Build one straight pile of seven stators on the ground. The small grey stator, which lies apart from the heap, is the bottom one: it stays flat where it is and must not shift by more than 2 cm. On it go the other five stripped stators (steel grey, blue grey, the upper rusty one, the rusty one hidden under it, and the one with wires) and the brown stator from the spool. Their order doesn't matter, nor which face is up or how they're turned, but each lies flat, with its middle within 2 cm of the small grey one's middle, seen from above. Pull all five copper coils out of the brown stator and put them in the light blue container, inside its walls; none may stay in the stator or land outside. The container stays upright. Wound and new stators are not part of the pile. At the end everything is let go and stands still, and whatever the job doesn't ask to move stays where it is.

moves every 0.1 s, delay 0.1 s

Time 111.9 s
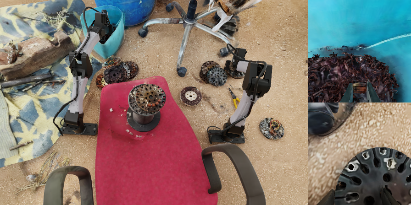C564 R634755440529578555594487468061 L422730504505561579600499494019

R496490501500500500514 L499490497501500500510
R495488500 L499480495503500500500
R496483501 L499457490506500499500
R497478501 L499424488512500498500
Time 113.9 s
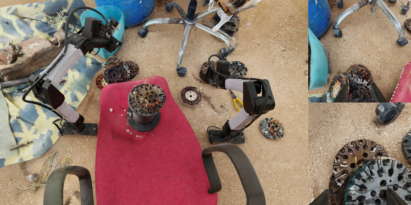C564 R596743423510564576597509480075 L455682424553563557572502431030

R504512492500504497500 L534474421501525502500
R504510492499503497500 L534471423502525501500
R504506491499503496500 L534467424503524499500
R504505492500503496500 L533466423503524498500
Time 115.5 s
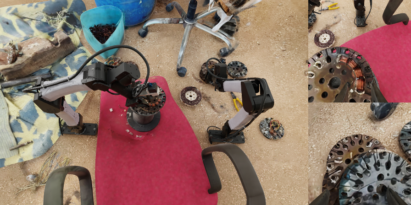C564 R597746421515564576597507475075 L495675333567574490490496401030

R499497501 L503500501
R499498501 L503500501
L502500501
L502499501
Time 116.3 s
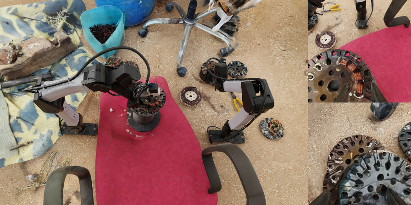C564 R597746421515563576597507475075 L496675333568573492492496400030

hold
R500502501500499503500 L499504499503501499500
R501505501500500506500 L498508499505501499500
R501509502500500506500 L495510499505501499500
R502513503500500507500 L493505501505501498500
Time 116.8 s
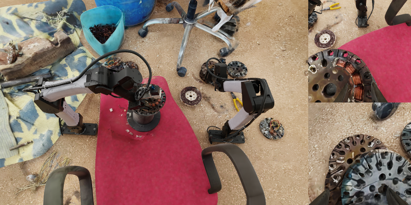C564 R596746421513563576597509476075 L497679332567574493492498400030

R503517501498500504500 L492502502504501497500
R504523499496501503500 L493504502503502499500
R503522498496501501500 L493506502
R504520498496501501500 L493508502
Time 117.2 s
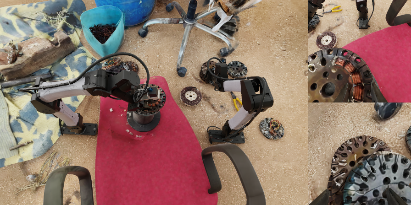C564 R596747423510563577596514477075 L497680332570571494492500400030

R504517497497501500500 L493508502
R504514497 L493508502502501503500
R505513497 L494508502501501503500
R505513497497501500500 L494508502501501503500
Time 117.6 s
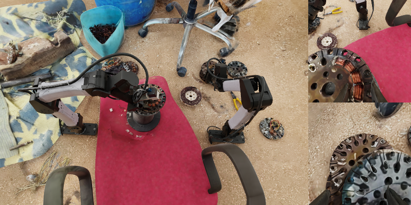C564 R596748423510563577596514477075 L496680332571570495491501400030

R505513497497501500500 L494508502501501503500
R505513497497501500500 L494508502501501503500
R504510497 L495508502501500504500
R502506498 L496508501501500504500
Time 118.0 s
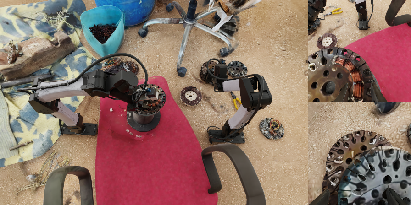C564 R597751422510565576596513476075 L496680332571570495491502400030

L498506501
L498506501
L498506501
R500501500499500500460 L498506502500499502471
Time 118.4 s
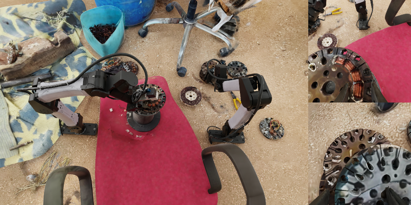C564 R597751422510565575596513476075 L496680332571570495490502401030

R500501500499500500460 L498506502500499502471
R500500500500500500460 L500500500500500500487
R500500500500500500460 L500500500500500500486
R500499499500500500460 L500500500500500500486
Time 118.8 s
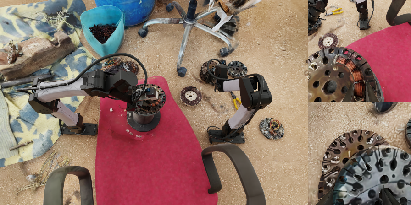C564 R598751422511565575596513475062 L495680332572570496491503400015

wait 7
L500501500
R500498499
R500497499
R500495499 L499499500
R500493499 L500497500
R500491499 L501493500
R500488499 L501490501
R500485500 L502486500
R500483501 L503483500
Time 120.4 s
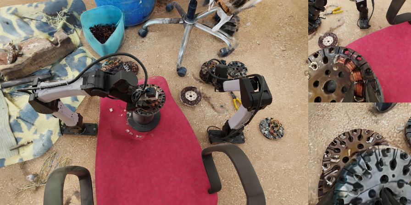C564 R598751421511566575596512475061 L495680332570571495491503400015

R500479502 L504477500
R500474504503501500490 L505472500500500496490
R500466506505501501490 L506468499500500495490
R499459509506501501490 L506466499500500493490
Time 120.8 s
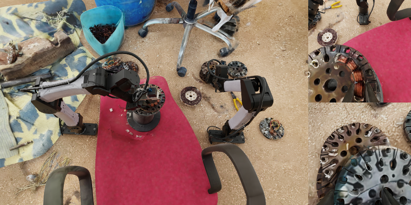C564 R598751419511569571596511475061 L494679333566575496491502400015

R499455513508501501490 L507467499500500492490
R499453517511501501490 L507472499500500491490
R500450520513501500490 L508478499500500492490
R500447522513501500490 L508481499500500493490
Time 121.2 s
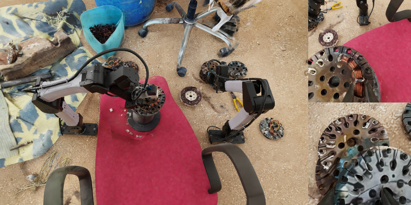C564 R598752415510574567596510474060 L494676333566575496491502400015

R500447523514501500490 L508481499500500493490
R500447525515501499490 L508481499500500493490
R500447526516501499490 L507483499500500494490
R500447526516501499490 L505487499500500495490
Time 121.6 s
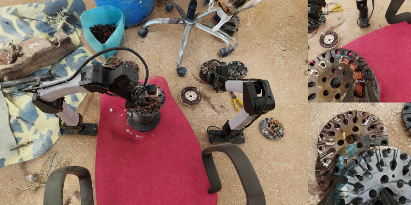C564 R598752414510575565596510474060 L495673333568573496491503400015

R500447526516501499490 L504493499
R500447526516501499490 L502498499
R500449527516501499490
R501455524514501498490
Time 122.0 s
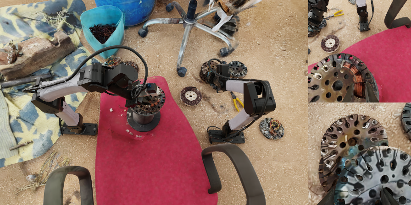C564 R597748416509573567596512474060 L496671332570571496491503400015

R502469516510501498490
R503486507505501498490
R503499501
R501503499
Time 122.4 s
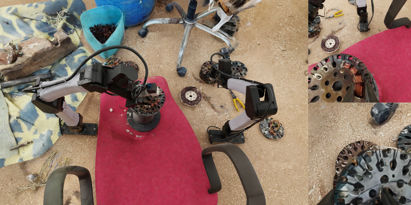C564 R598738421510565575596515474060 L496671332571571496491503400015

R500503499
R500503499
R500503499
R500503499
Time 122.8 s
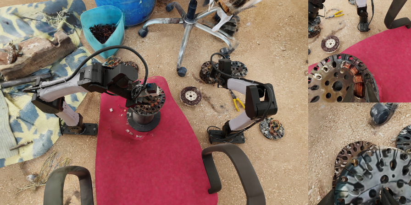C564 R598738421511565575596514474060 L496671332571571496491503400015

R503503500498500499490 L496500510500498500490
R506504502 L493500519500496499490
R511504504496500499490 L484500538501491498490
R515504506495500498490 L475501554501487498490
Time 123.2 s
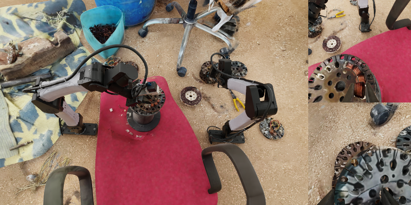C564 R598738421511565575596513475060 L496671335572570498494503400015

R519504510494500498490 L466502566502484498490
R519506513493500498490 L463501571503484497490
R522507514491499498490 L462505572503485497490
R525508514490499498490 L463509571502486498490
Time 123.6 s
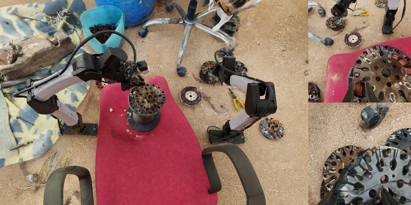C564 R606738424516568571595508471060 L487670359573566516517505402015

R529508516490499497490 L464512568502487498490
R531508518489499497490 L465514566502487498490
R534508519489499497490 L464515565501487498490
R535508519488499497490 L464516565501487498490
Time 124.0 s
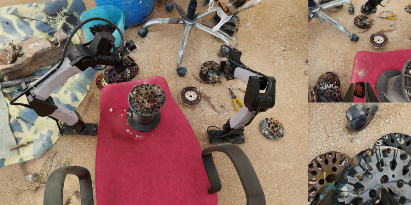C564 R616739429520575563595501469060 L476672386570562535539507408015

R535510518489499497490 L466518565501488498490
R534511518489499497490 L468524565500488499490
R527518515490499497490 L470532566498487500490
R522523513491499498490 L470536567497487500490
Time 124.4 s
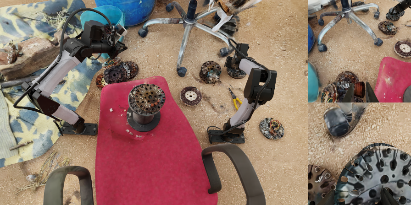C564 R629740435525579555594493468060 L464672411565556552558509419015

R513528508493499499490 L469535567497486499490
R508530504494499500490 L468534567497485498490
R505529501496500501490 L468534567497485498490
R503526502497500501490 L467532568497484497490
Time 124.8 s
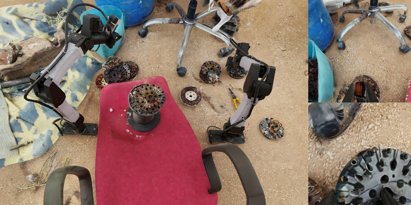C564 R633746439526582552595489469060 L453680436555553564572509431015

R502524500497500501490 L467526570498483496490
R501525497496500502490 L466518572500481496490
R501522495496501502490 L465514573501480496490
R500519493495501502490 L463515574501480496490
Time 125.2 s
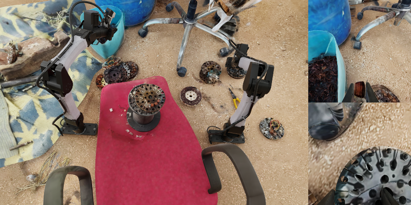C564 R633749441526581553595489470060 L444689460545552573583505445015

R500516493495501502490 L462519574501479496490
R500516493496501502490 L461521574500479496490
R500516493496501502490 L466534567498481497490
R500516493496501502490 L470547561496483498490
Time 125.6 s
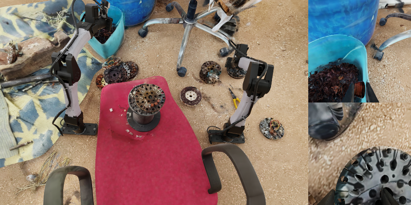C564 R633750441526581553595489470060 L434695485531548582593503463015

R500514493496501502490 L479565544491488500490
R500511494497501502490 L487575531489493501490
R500507495 L492570519489496502490
R500507495 L494558514491497502490
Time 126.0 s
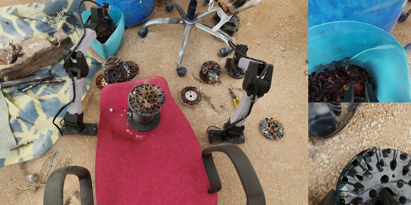C564 R633752441526582552595489470060 L430715500523554581596500473015

R500507495 L493541510493498501490
R500507495 L493529507495498501490
R500507495 L495519503496499501490
R500507495 L494512501
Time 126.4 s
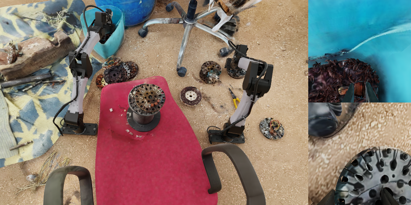C564 R633752441526582552595489470060 L430728503521559578597499475015

R500507495 L494509500
R500506495 L494508500
R499506496 L494509500
R500506496 L495508500
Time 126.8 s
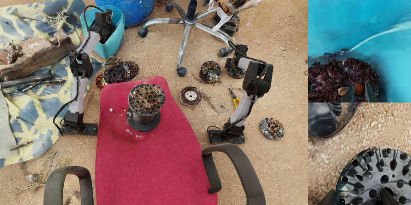C564 R633752441526582552595489470060 L430728504520560578597499475015

R500506496 L495507500
R499506496 L496504500
R499506496 L497502500
R499506496 L499502499
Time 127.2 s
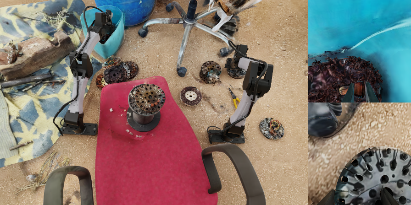C564 R634752441526582552595489470060 L429730504520560577597499475015

R499506496 L500502499
R499505496 L500502500
R499505496 L500502499
R499505496
R500505496
R500505497
R499505497
R499505497
R499505497
R500505497
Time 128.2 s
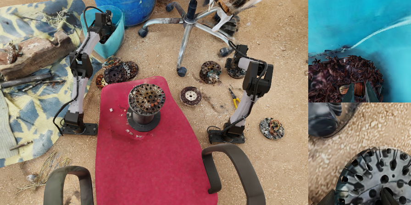C564 R634752441526582552595489470060 L429731503520561577597499476015

R500505497
R500505497 L500497501
R499505497 L500497501
R500505497 L500496501
R500505497 L500497501
R496502500499500501516 L500496501501500499516
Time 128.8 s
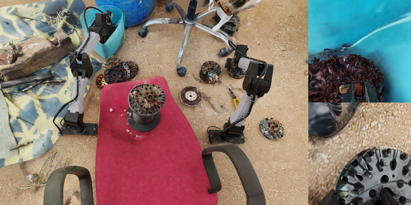C564 R634752441526582552595489470060 L429731503520562576597499476015

R493499504499500501516 L500496501501500499516
R493495504499500500515 L500486498502500499512
R492488508 L499477496504500499500
R492483509 L498455490506500499500
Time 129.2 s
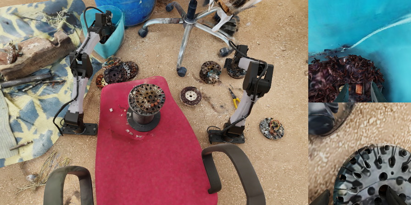C564 R634752440525583550594491468075 L428732503520561576597499476030

R492478509501497498500 L496427486510500498500
R487470510502497498500 L499398478515502497500
R483461511504496497500 L502386471517503496500
R471460513507494497500 L511402453512507498500
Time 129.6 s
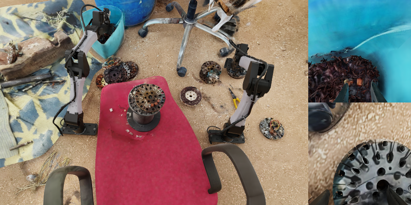C564 R634752437525586545594490466075 L427719499520557580597500476030

R461460517511492497500 L521425439508511500500
R447464517513490498500 L530452428503515502500
R440472512513490498500 L542467422501518503500
R437479509512490499500 L545472420500520504500
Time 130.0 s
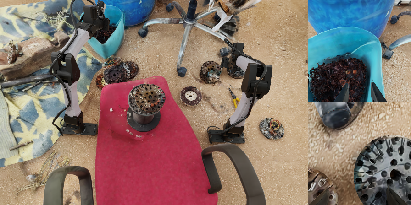C564 R624748437524584548595491469075 L430697481526552582595501470030

R435481507512490499500 L543471420500520504500
R438480508513490499500 L539471419500520504500
R440478508513491499500 L538471418500519504500
R447478508512492499500 L537473418500519504500
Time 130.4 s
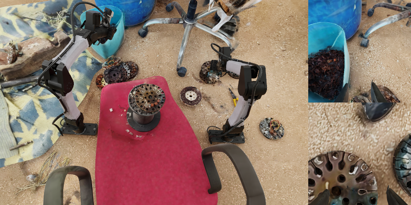C564 R606750436519582555597494476075 L443690456538555574588503453030

R451478508511493499500 L537475418500519504500
R461483509510494499500 L535477418500519504500
R469488509510494499500 L534478419500518504500
R478492509509495499500 L533479420500517504500
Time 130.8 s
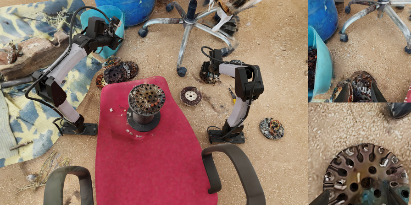C564 R595751435516579560598496479075 L456683430549559564577505436030

R483496507506495498500 L531480421500517504500
R484494508505495498500 L529482422499516504500
R484493508504495498500 L528480424500514503500
R483493507504495498500 L529477425500514502500
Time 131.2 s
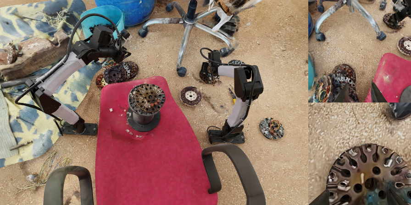C564 R594752435516577562598497479075 L469680403558565549561506421030

R484493507503494498500 L528472425501513500500
R484492507503494498500 L527473425501512499500
R484492508503494498500 L526476425501511499500
R487492508503495498500 L526480427500511499500
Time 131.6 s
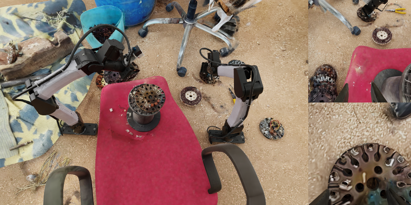C564 R592752435516576563598497479075 L481677377563569536543507410030

R492493507503496498500 L527484428499510500500
R496493507503498499500 L528491432498510502500
R498493506 L529497433498509503500
R499495504 L525500443498506502500
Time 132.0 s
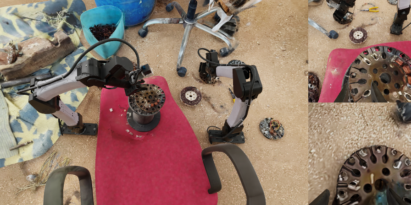C564 R590751436514575564598496483075 L491673351567571523527506404030

R499495504 L521502451499504500500
R499497502 L513504467
R499498502 L509504476
L506500488500497498500
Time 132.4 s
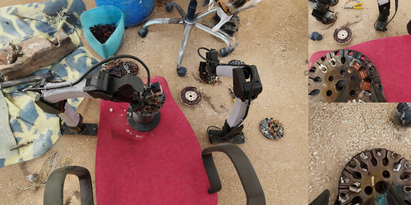C564 R590750437514574565598496483075 L498676335567573517519505402030

L503500495
L502501499
L502500499
L501499498
